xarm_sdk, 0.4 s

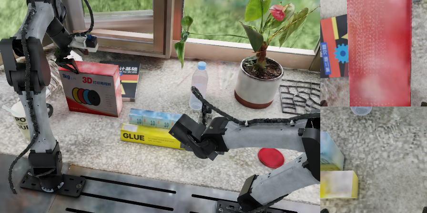R 192 -144 106, 75 -1 -66, 1 -100 2, 92. L 364 319 228, 18 -37 -91, -98 1 -20, 92. Camera -448 -105 833, 72 12 -68, 18 -98 2
right.set_servo_cartesian([191.9, -144.0, 105.8, 178.1, -49.0, 1.8])
right.set_gripper_position(841)
left.set_servo_cartesian([364.0, 318.5, 228.2, -167.9, -20.9, -94.9])
left.set_gripper_position(842)

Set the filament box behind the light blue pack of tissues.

right.set_servo_cartesian([191.9, -144.0, 105.8, 178.0, -49.0, 1.8])
right.set_gripper_position(850)
left.set_servo_cartesian([367.1, 303.7, 178.2, -178.0, -21.8, -91.2])
left.set_gripper_position(850)
